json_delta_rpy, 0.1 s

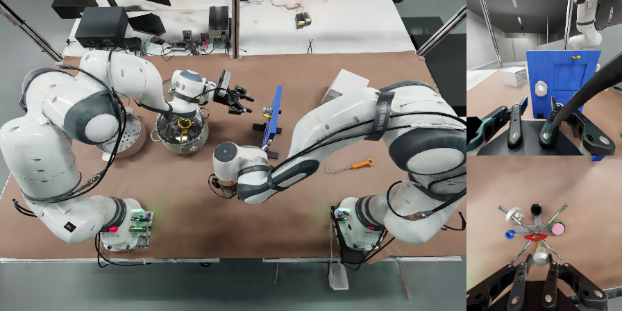R 93 49 77, -16 1 -99, -21 -98 2, 38. L 463 -56 205, -20 -94 -28, -98 21 0, 56. Camera -51 22 935, 35 1 -94, 0 -100 -1

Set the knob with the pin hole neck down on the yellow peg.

{"right": {"grip": 0.00}}
